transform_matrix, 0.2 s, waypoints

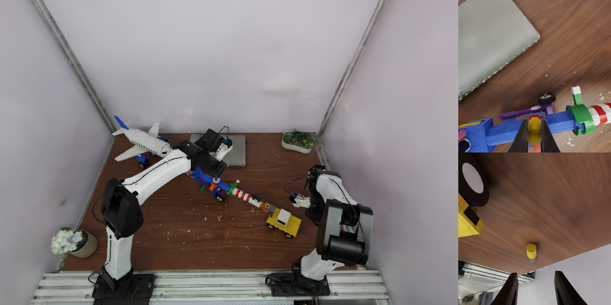R 211 -415 69, -19 -29 -94, 77 -63 4, 39. L 392 -22 165, 38 -32 -87, -65 -76 0, 14. Camera -120 -53 896, 63 -1 -78, -1 -100 1
right matrix: 0.604 0.773 -0.195 0.211 0.717 -0.634 -0.289 -0.415 -0.347 0.035 -0.937 0.069; gripper: 0.039
left matrix: 0.658 -0.649 0.382 0.392 -0.563 -0.761 -0.323 -0.022 0.500 -0.002 -0.866 0.165; gripper: 0.014

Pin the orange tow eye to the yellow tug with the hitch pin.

right matrix: 0.584 0.774 -0.245 0.198 0.707 -0.633 -0.316 -0.426 -0.399 0.011 -0.917 0.060; gripper: 0.038
left matrix: 0.660 -0.647 0.382 0.393 -0.562 -0.763 -0.320 -0.022 0.498 -0.003 -0.867 0.165; gripper: 0.013
